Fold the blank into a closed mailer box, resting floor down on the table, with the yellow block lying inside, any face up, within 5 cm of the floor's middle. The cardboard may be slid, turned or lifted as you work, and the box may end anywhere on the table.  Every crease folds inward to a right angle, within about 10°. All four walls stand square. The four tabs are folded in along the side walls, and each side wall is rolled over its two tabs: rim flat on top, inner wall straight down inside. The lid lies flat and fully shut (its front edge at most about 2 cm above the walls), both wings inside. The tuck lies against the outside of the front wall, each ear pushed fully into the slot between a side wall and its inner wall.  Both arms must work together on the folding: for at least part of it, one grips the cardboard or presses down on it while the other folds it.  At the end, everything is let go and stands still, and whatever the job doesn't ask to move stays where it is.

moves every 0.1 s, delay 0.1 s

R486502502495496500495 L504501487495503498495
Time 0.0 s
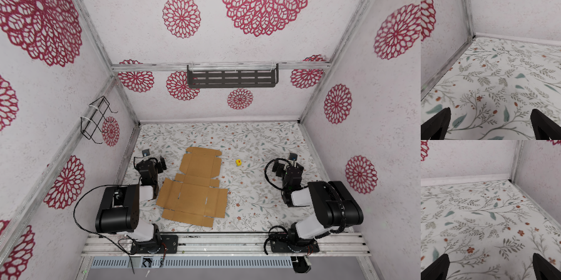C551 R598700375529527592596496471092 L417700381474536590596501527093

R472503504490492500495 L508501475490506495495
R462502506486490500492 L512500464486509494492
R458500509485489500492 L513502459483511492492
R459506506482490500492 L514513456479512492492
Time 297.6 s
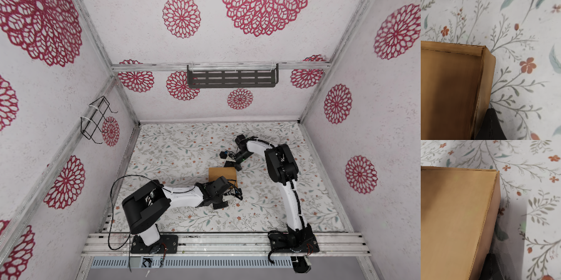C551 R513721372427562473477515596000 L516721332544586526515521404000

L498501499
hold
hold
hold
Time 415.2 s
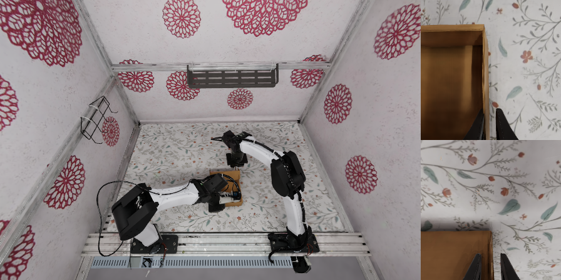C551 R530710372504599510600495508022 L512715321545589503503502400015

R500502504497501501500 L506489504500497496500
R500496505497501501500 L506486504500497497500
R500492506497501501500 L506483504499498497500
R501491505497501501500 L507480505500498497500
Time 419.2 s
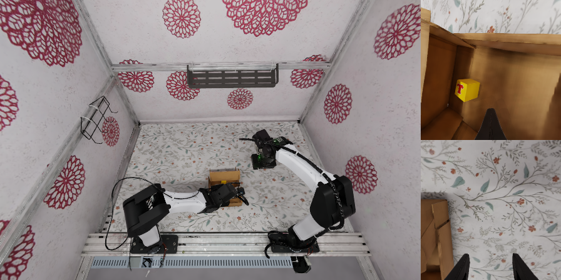C551 R557691362500597525600498507048 L514714341528575559523555419000

R500503503 L514477509503497489500
R500503503 L514477509503497489500
R501504502 L513477508503497490500
R500503502 L512480507503497491500
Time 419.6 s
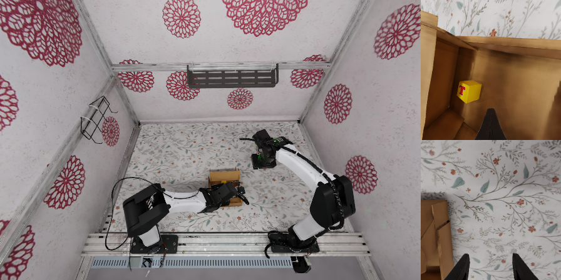C551 R557691362500597525600498507048 L515713341530574560525555420000

R500504502 L508486504502498494500
R500504502 L504492502501499496500
R500503502 L502494501500499497500
R501504502 L502495501
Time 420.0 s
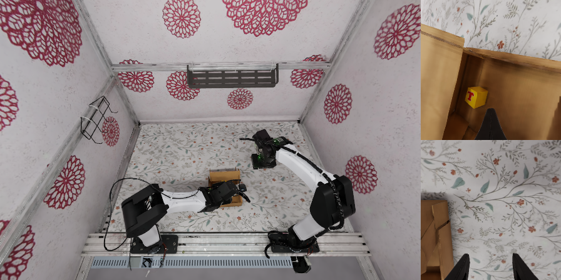C551 R557691362500597526600498507048 L517710342533572561528554421000

R500504502 L502495501
R500504502 L502495501
R501504502 L502495501
R501504502 L502495501
R501504502 L502495501
R501504502 L502496501
R500504502 L501497501
R500503502 L501498501
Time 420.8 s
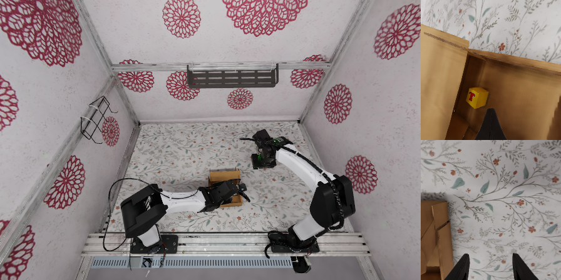C551 R557691362500597526600498507048 L517709343534571561530554421000

R500502501 L501498501
L501498501
L501498501
L501498501
L501498500
L501498500
hold
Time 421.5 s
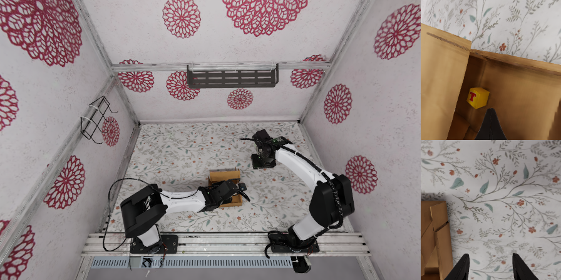C551 R557692362501597525600498507048 L517709343534571561530554421000

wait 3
L500499502
L498497504
L497496506
L496495507
L497494507
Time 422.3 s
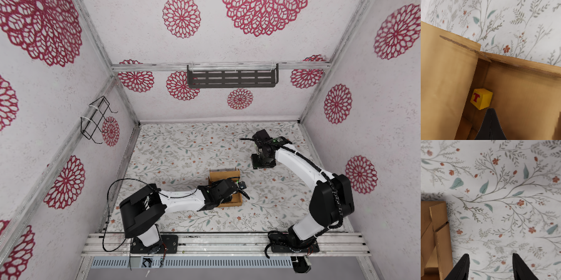C551 R557692362501597525600498507048 L517707344534571562532553422000

L497494506
L497492506500502503500
L495492505500502504500
L495491506499502504500
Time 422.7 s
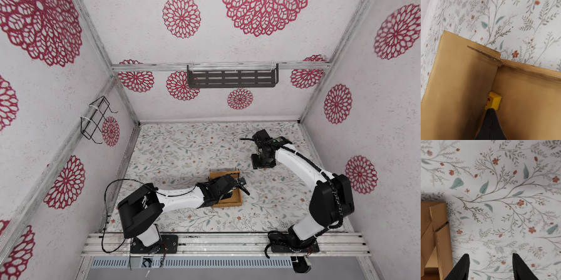C551 R557692362501597525600498507048 L517704347535569563533554422000

L495491507499501504500
L495489510499501504500
L495488512499501504500
L495488514499502504500
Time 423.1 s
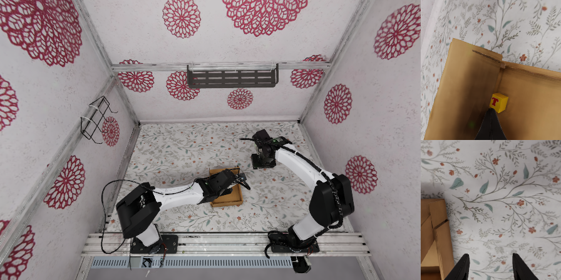C551 R557692362501597525600498507048 L517699351535570563533553422000

L495489515499502504500
L495492515499502504500
L495495515499502505500
L495499515498502505500
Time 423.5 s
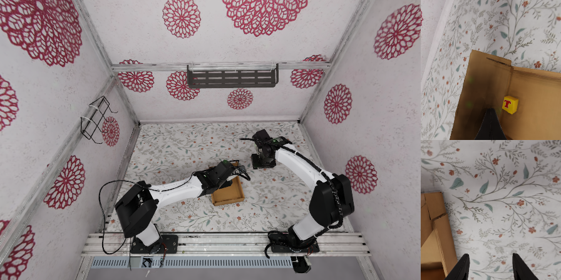C551 R557692362501597525600498507048 L517693357536568564534554423000

L495503515498502506500
L496509510497502506500
L496515508496502507500
L496519506496503507500
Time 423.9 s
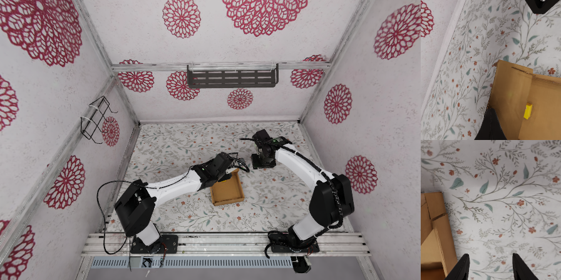C551 R557692362501597525600498507048 L517687362537567565535555424000

L496518507496502507500
L497518506496502507500
L497519506496502507500
L497519506496502507500
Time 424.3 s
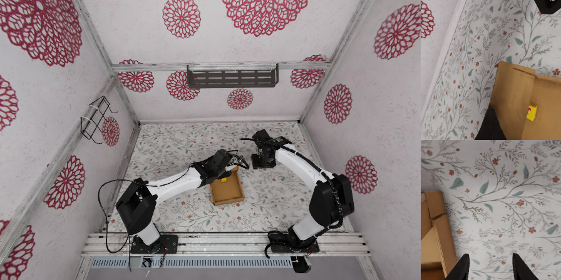C551 R557692362501597525600498507048 L517686365537567564534555424000

L496520507496501507500
L496520505496501506500
L496521502496501506500
L497522500496502506500
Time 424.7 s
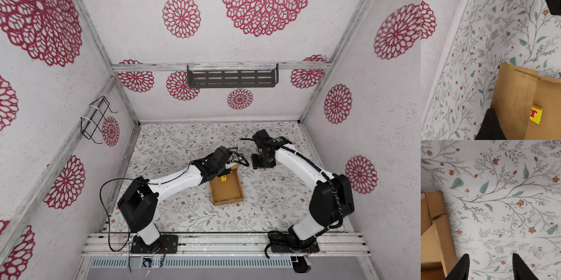C551 R557692362501597525600498507048 L517686367537567565534555424000

L497522499496501507500
L497522499496501506500
L497522499496501506500
L497522499496501506500
L497522499496501506500
L497522499496501506500
L496522499496501506500
L496521499496501506500
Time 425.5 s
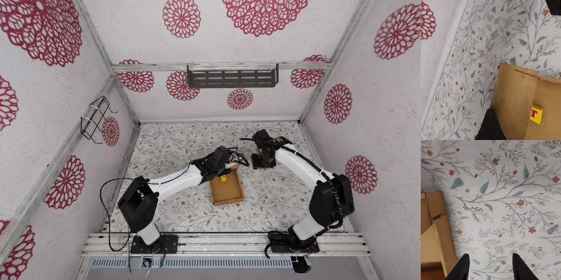C551 R557692362501597525600498507048 L517686368537567565534555424000

L496521497496501506500
L495521496495500506500
L495521496495500506500
L500500500500500500500
